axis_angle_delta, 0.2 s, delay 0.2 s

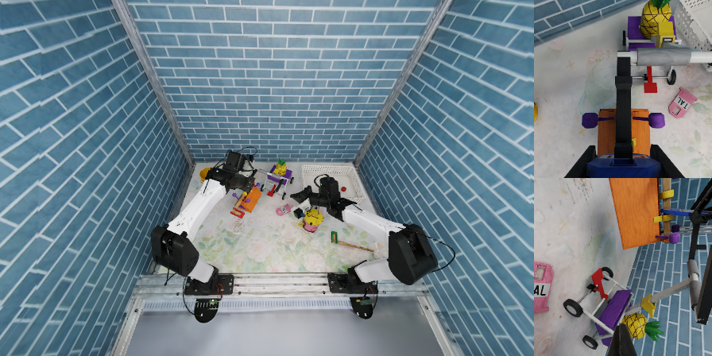R 336 -61 182, 44 79 -43, 32 31 90, 0. L 370 152 243, 57 -27 -78, -43 -90 0, 48. Camera -138 74 864, 65 -1 -76, -1 -100 1

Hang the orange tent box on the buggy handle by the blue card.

right position: 0.0 0.0 0.0
left position: 0.2 -0.1 -0.3; rotation: 0.38 0.92 -0.03 0.5; gripper: 3.7
